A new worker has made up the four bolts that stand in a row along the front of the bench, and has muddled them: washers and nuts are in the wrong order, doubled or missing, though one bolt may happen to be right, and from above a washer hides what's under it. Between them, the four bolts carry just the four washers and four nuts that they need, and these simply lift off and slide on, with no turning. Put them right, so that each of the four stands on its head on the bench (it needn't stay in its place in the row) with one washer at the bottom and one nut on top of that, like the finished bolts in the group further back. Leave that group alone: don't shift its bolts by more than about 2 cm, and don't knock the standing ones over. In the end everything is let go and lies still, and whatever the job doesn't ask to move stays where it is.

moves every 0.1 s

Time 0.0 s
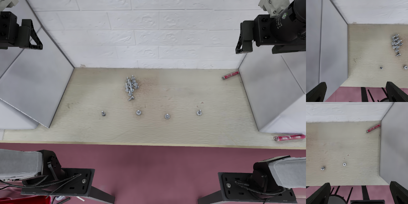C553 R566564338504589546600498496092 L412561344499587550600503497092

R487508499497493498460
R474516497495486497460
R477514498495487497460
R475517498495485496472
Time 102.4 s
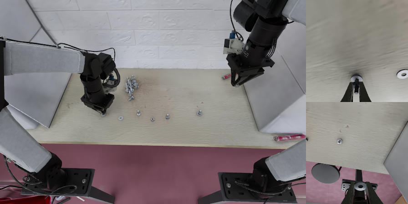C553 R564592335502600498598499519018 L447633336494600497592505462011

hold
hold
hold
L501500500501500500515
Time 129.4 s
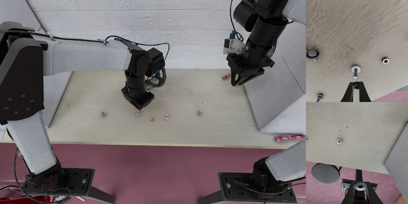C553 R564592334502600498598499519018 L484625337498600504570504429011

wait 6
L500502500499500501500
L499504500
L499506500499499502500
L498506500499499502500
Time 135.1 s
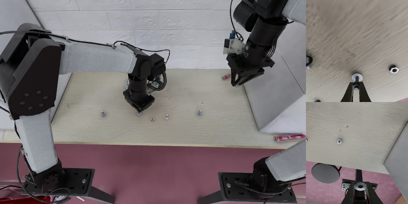C553 R564592334502600498598499519018 L484631337494600501571505430011

L496507495
L496507495
L496507495
L496507495
L497506496
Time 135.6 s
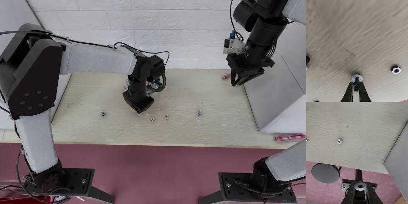C553 R564592334502600498598499519018 L483632337494600500571505430011

L499503498
hold
hold
hold
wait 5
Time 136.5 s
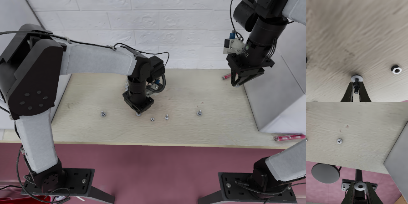C553 R564592334502600498598499519018 L483633336494600500571504429011

hold
L499501500500500500515
L499500500500500500515
L499500500500499501508
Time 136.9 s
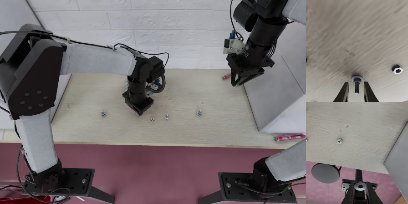C553 R564592334502600498598499519018 L483633336494600500571504429025

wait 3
L504488503502500498500
L507477507504500496500
L508470508505500496500
L509464508505500496500
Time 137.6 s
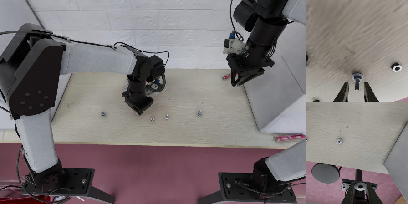C553 R564592334502600498598499519018 L483631336493600499571504429025

L501456508506495495500
L492449508507490494500
L486446509508486494500
R485504500500496500500 L480450511509484493500
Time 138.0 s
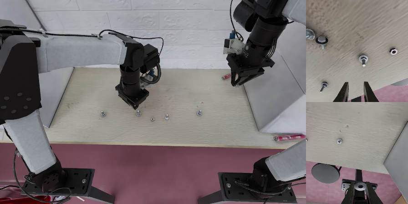C553 R564592334502600498598499519018 L478621336494600500576504435025

R471508499500491501500 L474456510509483494500
R460512497499488501500 L467461507507483495500
R471512498499492501500 L475473502505487497500
R471516497498492500500 L473479500504488498500
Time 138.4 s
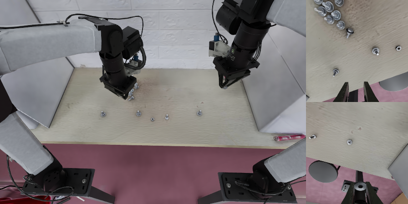C553 R555593334501600500595499531018 L471611339499600505585504447025

R467518498498491500500 L468481498503487499500
R459521497498489500500 L459477499504485499500
R471519497497493500500 L471480500504488498500
R472519496497493500500 L471481499504489498500
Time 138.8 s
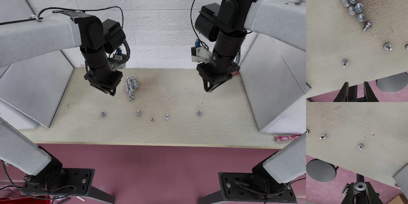C553 R544597334501600500591499542018 L460607340499600507591503458025

R468520497498491501500 L466483498503488499500
R460524496497488501500 L458481498504485499500
R471521495497492500500 L470483499504489499500
R472521495497491500500 L471484498504490499500
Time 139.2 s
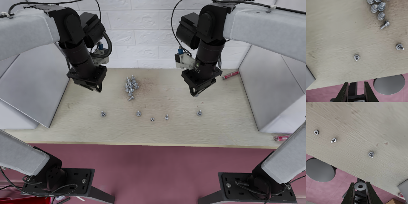C553 R533602334500600500585500552018 L448602341499600509596503472025

R469521496498490501500 L467485497504489499500
R462526495498487500500 L459482497504487499500
R471521495497490500500 L470484497504491499500
R471520495498490500500 L471485498504492499500
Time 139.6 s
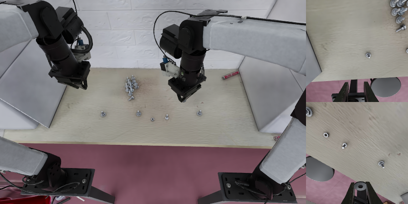C553 R523609333500600499579501561018 L437599341499599510599503487025

R468520498499488502500 L467485498504492499500
R460523498500486502500 L460483498504489499500
R469517499499489502500 L473485497504493499500
R480512501500493502500 L474484499505494499500
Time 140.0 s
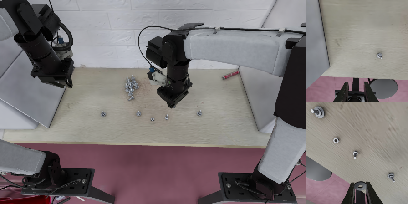C553 R515616331500600497572502570018 L425597341497599511600503500025

R488508504501496502500 L472482500505493498500
R490508504501498502500 L469480500506492499500
R492511502 L474479502507493499500
R494510500 L486480503507497499500
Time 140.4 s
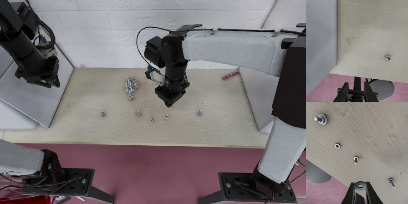C553 R513616333498600500571502570018 L415596340497599511599501511025

R496515498 L495483503506500500500
R496519498 L500484502505501500500
R497522497497498499500 L501485502505501500500
R498522496497498498500 L501485503505501500500
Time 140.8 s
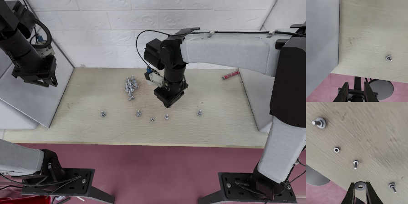C553 R512619334497600501571502570018 L414595340498599511599501511025

R499520495497498499500 L501486502505501500500
R499518495498498499500 L500486502505501500500
R499518495498498499500 L500487502505501500500
R498518496498498499500 L500487502505501500500
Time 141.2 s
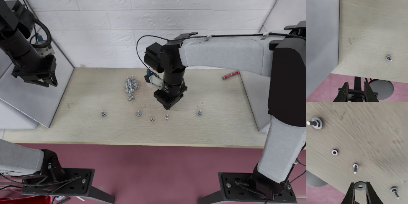C553 R512622334497600501571502571018 L414595340498599511599501511025

R499517495497499498500 L501487502505501500500
R499515495497499498500 L501487502505501500500
R499512495497498499500 L500487502505501500500
R499510495 L500487502505501500500
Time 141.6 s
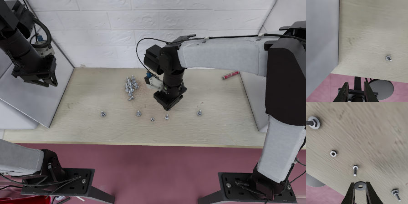C553 R512624334497600500571502571018 L414595340498599511599501511025

R499510495 L500487502505500500500
R499510495 L501486502505500500500
R499510495 L501487502505500500500
R499508496 L501486502505500500500
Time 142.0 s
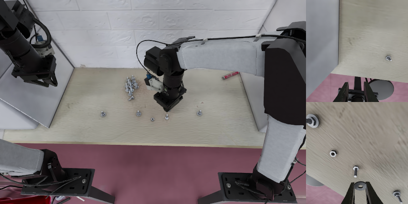C553 R512625334498600499570503571018 L414595340498599511599501510025

R499505497 L501487502505500500500
R498503498 L501487502505500500500
R499503498 L500487502505500500500
R499503498 L500487502505500500500
R499502498 L501487502505500500500
R499502498 L501487502505500500500
R498502498 L501487502505500500500
R498502498 L501487502505500500500
R499502498 L501487502505500500500
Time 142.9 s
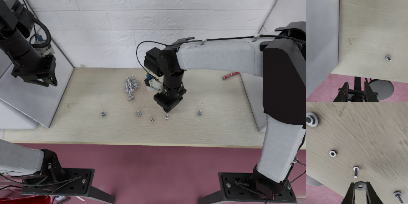C553 R512626333498600498570503571018 L414594340498599512599501511025

R499502498 L500488502504500500500
R498502498 L500491501
R499502498 L500496500
R498502498
